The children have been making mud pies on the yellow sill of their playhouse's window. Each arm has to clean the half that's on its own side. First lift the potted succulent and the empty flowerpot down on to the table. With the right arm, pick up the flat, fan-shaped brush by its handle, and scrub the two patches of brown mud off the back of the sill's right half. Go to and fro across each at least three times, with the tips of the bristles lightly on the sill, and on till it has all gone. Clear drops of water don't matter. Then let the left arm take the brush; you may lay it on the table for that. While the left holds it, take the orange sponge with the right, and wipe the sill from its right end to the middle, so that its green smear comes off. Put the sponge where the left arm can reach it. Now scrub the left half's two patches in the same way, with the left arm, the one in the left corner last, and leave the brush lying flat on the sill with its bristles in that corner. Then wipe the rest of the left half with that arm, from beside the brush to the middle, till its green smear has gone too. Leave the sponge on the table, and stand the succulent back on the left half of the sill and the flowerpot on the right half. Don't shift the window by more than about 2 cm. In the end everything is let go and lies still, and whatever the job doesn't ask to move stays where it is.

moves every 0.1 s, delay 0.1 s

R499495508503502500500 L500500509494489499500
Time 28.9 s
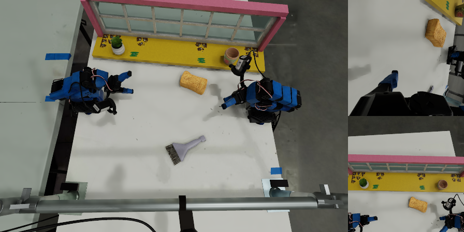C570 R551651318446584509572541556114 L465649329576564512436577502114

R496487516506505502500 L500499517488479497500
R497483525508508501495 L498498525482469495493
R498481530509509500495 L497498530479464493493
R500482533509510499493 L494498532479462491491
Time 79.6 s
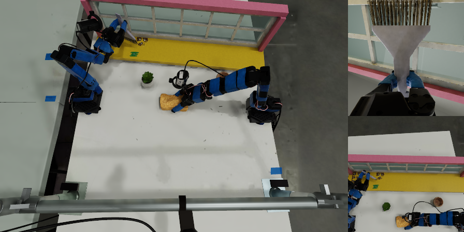C570 R506661322430571510514500599060 L456627387544491589590503456019

R500499500500500500508
R500499500
hold
hold
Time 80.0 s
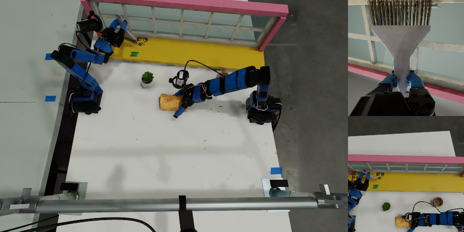C570 R506661322430571510514500599076 L456627387544491589590503456019

hold
R503493504500501500505 L501500502
R507486507500503501505 L502501504
R515476508500504501507 L503503506
R522473510500505500505 L504503508
R530472519500509499500 L504503507502500499490
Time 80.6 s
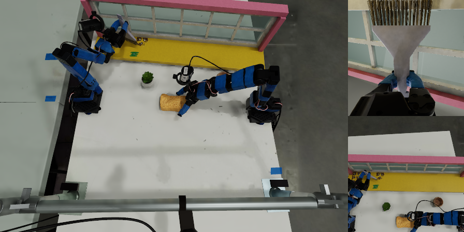C570 R511654323431571512517500599083 L457629388544493590590503456019

R538474526500513498500 L504503507
R545480531499518498500 L503503505
R550485533499521497500 L502503504
R554491528498523497505 L501502502
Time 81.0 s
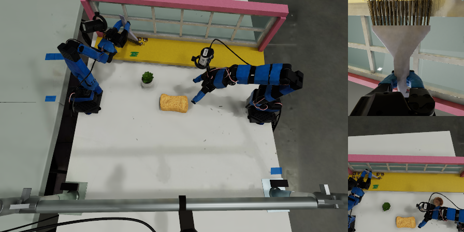C570 R526646333438575524536500593084 L458631390544492590590503456019

R557493522499524497505 L501502501
R557499513498524497506 L501502501
R557503508498525497500 L501503501
R547506503499522498500 L501504501
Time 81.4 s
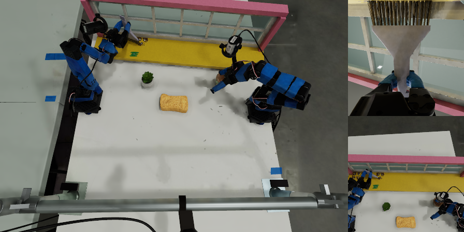C570 R549645340455580539565500576090 L458632390544490589590503456019

R536506500500519499500 L500505501
R519504499500510500500 L500504501
R505500501501503501500 L500504501
L501504500
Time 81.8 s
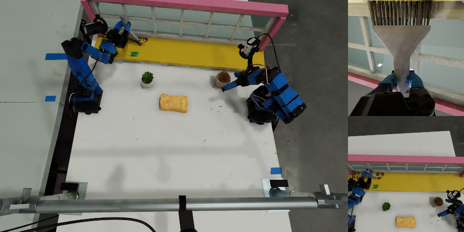C570 R561647340465582546580500560091 L458632390544488589590503456019

L500503500
L500503500
L500503500
L500502500
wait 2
L513501498499504501490
L525502495499509501490
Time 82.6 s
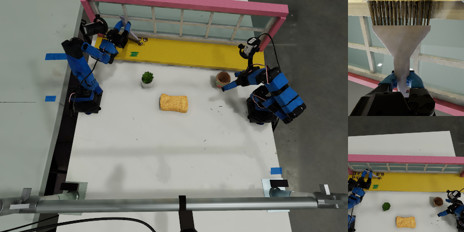C570 R561647341465582546580500560091 L459632391544488589590503456019

L540502491499514500490
L553502488499518500490
L545502489499515501490
L534502491499511501490
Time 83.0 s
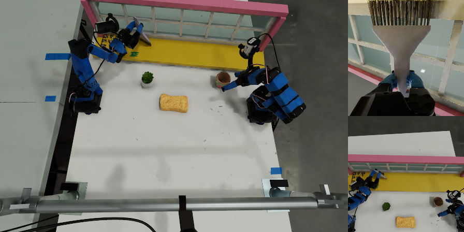C570 R561647341465582546580500560091 L473632389558488581582503442019

L507499497500502500490
L483499501500495499490
L462498505500488499490
L450499508500484500490
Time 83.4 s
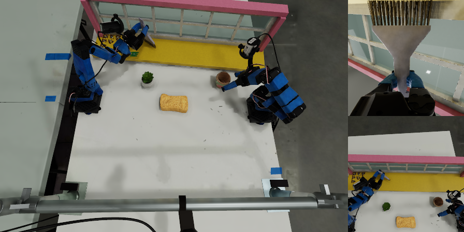C570 R561647341465582546580500560091 L474632388559488580580503440019

L457500507500486500490
L468500505500489500490
L497501499499499501490
L519502495499507501490
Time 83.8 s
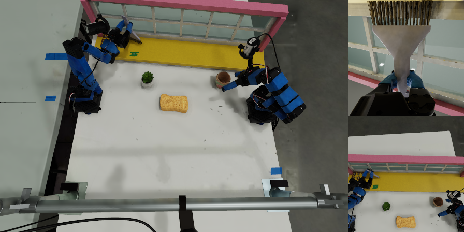C570 R561647341465582546580500560091 L460632391545488588589503455019

L539502492499514500490
L553503489499518501490
L545501489499515500490
L533501491499511500490
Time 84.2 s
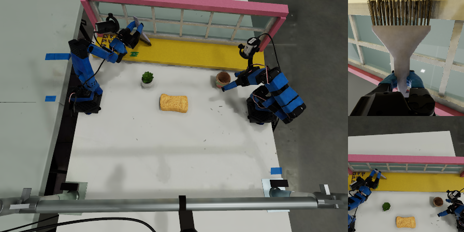C570 R561647341466582546580500560091 L473632389558488581581503442019

L505499497500502500490
L483498501500495500490
L463499505500489500490
L450499508500484500490
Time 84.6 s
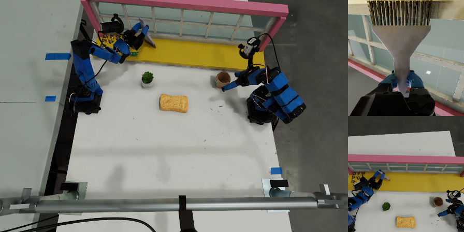C570 R561647341466582546580500560091 L474632388560489580580503440019

L457499507500485500490
L468500505500489500490
L496501499500499500490
L519502495499507500490
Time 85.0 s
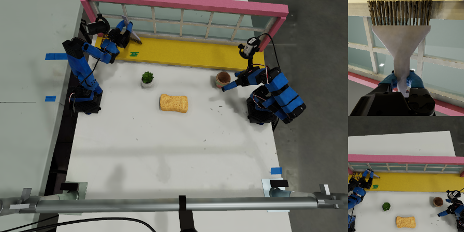C570 R561647341466582546580500560091 L460632391545488588589503455019

L540502492499514500490
L552502489499518500490
L545502489499515501490
L534501491500511501490
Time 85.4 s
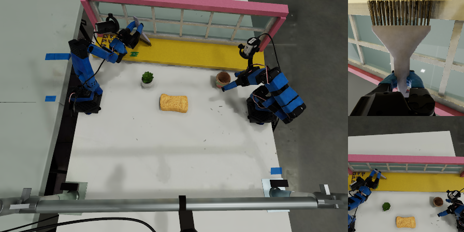C570 R561647341466582546580500560091 L473632389558488581582503442019

L506499497500502500490
L483498501500495499490
L462499505500489500490
L449500508500483500490
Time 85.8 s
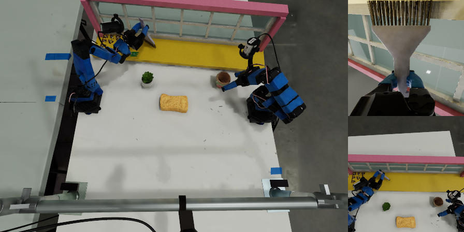C570 R561647341466582546580500560091 L474632388560488579580503440019

L456500507500485500490
L468500505499489500490
L496500500499499500490
L519502495499507501490
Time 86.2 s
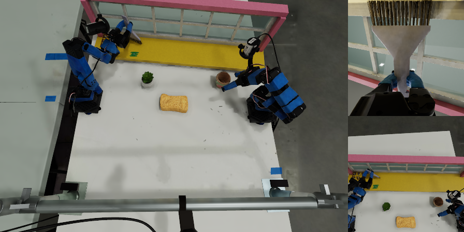C570 R561647341466582546580500560091 L460632391545488588589503455019

L539501491500514500490
L552502489499518500490
L546502489499515501490
L534501491499511500490
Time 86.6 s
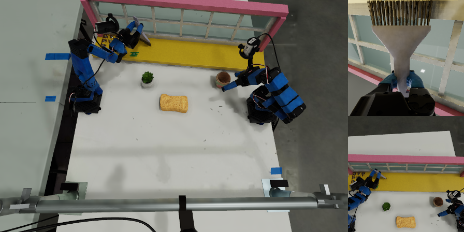C570 R561647341466582546580500560091 L473632389558488581582503442019

L507499497500503500490
L486498501501496500490
L472498503500492499490
L465499505500489500490
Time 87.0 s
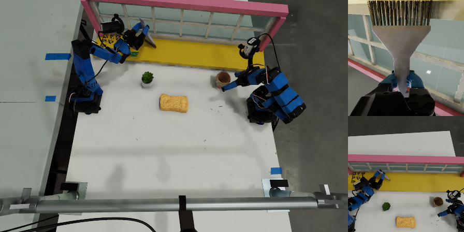C570 R561647341466582546580500560091 L475632388560488579580503440019

L462498505500488500490
L461497504500487500490
L458493498500487500490
L456488492500486500490
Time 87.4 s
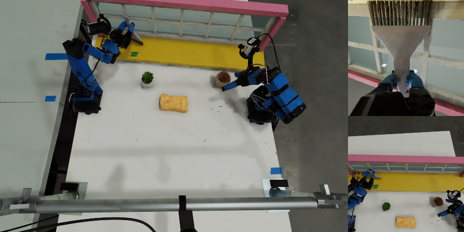C570 R561647341466582546580500560091 L460632390546490588589503454019

L459491485500487500490
L463491481503488499490
L475499485501492499490
L486504491501495500490
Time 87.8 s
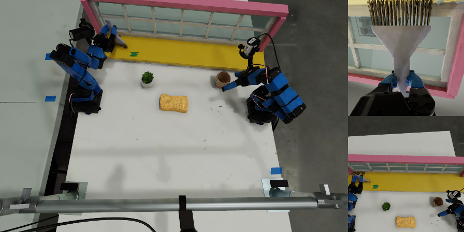C570 R561647341466582546580500560091 L445632384530494595595503470019

L495503496
L498503500
hold
hold
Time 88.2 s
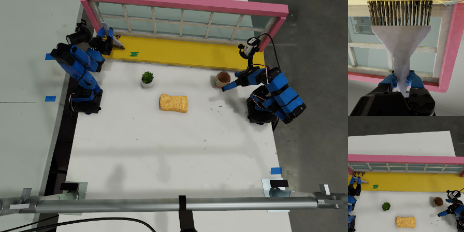C570 R561647341466582546580500560091 L442632382528491596596503473019

hold
hold
L484500500500493500490
L469500501501486500490
L462499503501483499490
